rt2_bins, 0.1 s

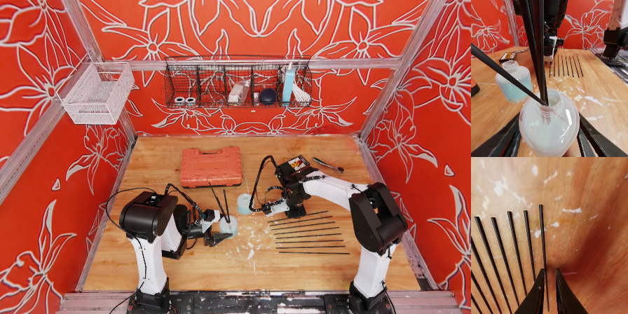R 305 -136 25, 3 1 -100, 99 16 3, 16. L 251 102 42, 21 -96 -17, -98 -21 0, 68. Camera -130 69 877, 65 0 -76, 0 -100 0

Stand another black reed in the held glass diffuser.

0 128 128 128 128 129 128 210 128 128 128 128 128 128 92
